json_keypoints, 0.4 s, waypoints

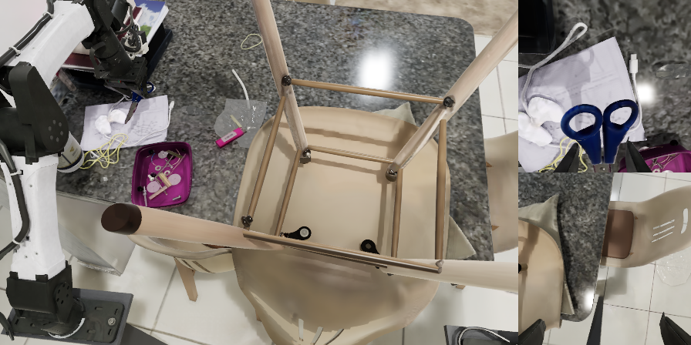R 276 -438 315, 50 2 -87, 2 -100 -1, 92. L 488 382 99, 12 -5 -99, -10 -99 4, 36. Camera -93 -4 707, 53 10 -84, 11 -99 -5
{"right": {"points": [216.4, -440.7, 419.6, 275.1, -382.4, 316.2, 277.0, -494.2, 314.7]}, "left": {"points": [472.9, 388.2, 218.2, 484.6, 353.9, 100.4, 490.5, 409.6, 98.1]}}

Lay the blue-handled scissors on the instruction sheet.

{"right": {"points": [216.4, -440.7, 419.7, 275.1, -382.4, 316.4, 277.1, -494.1, 314.8]}, "left": {"points": [500.4, 403.5, 167.8, 503.6, 361.7, 52.6, 510.5, 410.4, 45.8]}}
